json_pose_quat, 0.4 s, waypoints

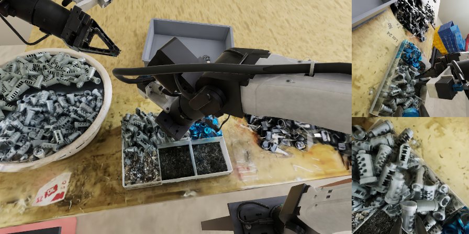R 241 -62 98, 26 27 -93, 73 -69 0, 13. L 372 50 213, -22 -84 -50, -62 -27 73, 16. Camera 19 -27 523, 49 -11 -87, -13 -99 6
{"right": {"position": [0.241, -0.062, 0.098], "rotation": [0.073, -0.902, -0.389, -0.174], "gripper": 0.013}, "left": {"position": [0.372, 0.050, 0.213], "rotation": [0.496, 0.793, -0.346, 0.075], "gripper": 0.016}}

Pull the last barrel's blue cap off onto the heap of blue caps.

{"right": {"position": [0.238, -0.066, 0.076], "rotation": [0.063, -0.907, -0.387, -0.151], "gripper": 0.000}, "left": {"rotation": [0.493, 0.792, -0.349, 0.082], "gripper": 0.000}}
